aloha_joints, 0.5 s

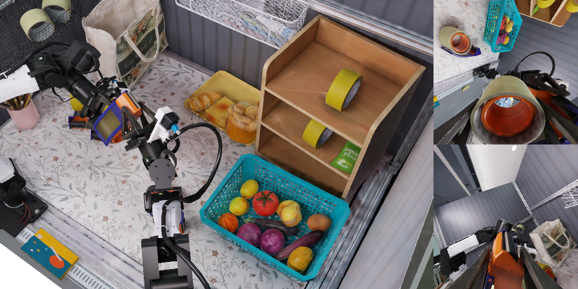R joints 40 73 36 68 -20 42, 248 -19 386, 40 77 49, 87 -16 -46, 47. L joints -23 81 80 -50 62 -65, 237 39 305, -7 -93 -37, 35 -37 86, 85. Camera -249 -593 1248, 49 33 -81, 55 -83 -1
[-0.405, 1.417, 1.390, -0.865, 1.090, -1.136, 0.95, 0.704, 1.269, 0.629, 1.179, -0.350, 0.739, 0.52]

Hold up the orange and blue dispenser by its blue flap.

[-0.332, 1.441, 1.451, -0.939, 1.152, -1.070, 0.90, 0.661, 1.231, 0.603, 1.195, -0.376, 0.765, 0.05]
